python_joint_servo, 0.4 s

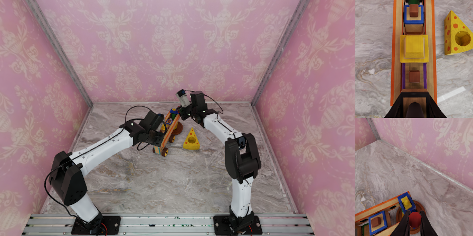R joints 20 114 92 -10 -17 -10, 522 -60 192, 65 56 -52, 64 -76 -1, 14. L joints -39 99 85 -46 -8 -14, 351 49 158, 47 -20 -86, -39 -92 -1, 31. Camera -114 -57 872, 64 1 -77, 0 -100 -1
right.servo_j([0.355, 1.988, 1.605, -0.182, -0.304, -0.172])
right.gripper.move(0.014)
left.servo_j([-0.688, 1.736, 1.478, -0.797, -0.148, -0.243])
left.gripper.move(0.031)

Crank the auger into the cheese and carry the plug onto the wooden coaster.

right.servo_j([0.352, 1.991, 1.569, -0.136, -0.303, -0.176])
right.gripper.move(0.000)
left.servo_j([-0.686, 1.742, 1.483, -0.845, -0.116, -0.228])
left.gripper.move(0.025)
